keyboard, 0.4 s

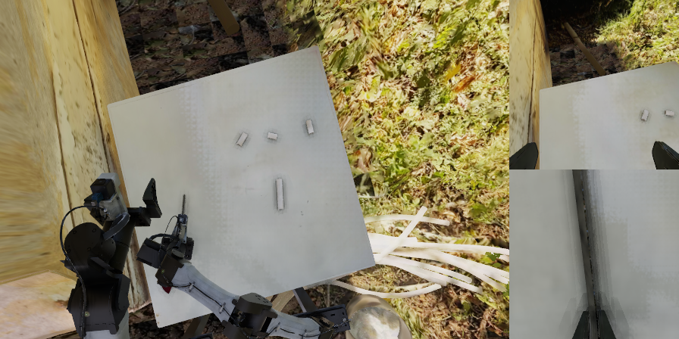R -261 1041 -81, -11 95 30, 98 16 -14, 8. L -274 638 69, -1 46 89, 100 -1 1, 92. Camera 1056, 0 99 16, 100 0 0

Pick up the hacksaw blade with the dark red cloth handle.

R> a1 r1 j1 x8
